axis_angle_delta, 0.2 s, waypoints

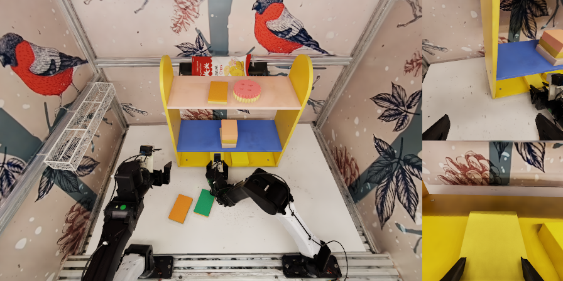R 453 30 31, 97 -2 -24, -1 -100 1, 57. L 306 261 256, 91 -19 -37, -20 -98 1, 93. Camera -122 57 898, 64 0 -77, 0 -100 -1

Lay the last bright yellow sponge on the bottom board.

right position: 0.1 0.4 0.3; rotation: 0.78 -0.62 0.08 1.2; gripper: 1.6
left position: 0.0 0.0 0.0; gripper: 9.4
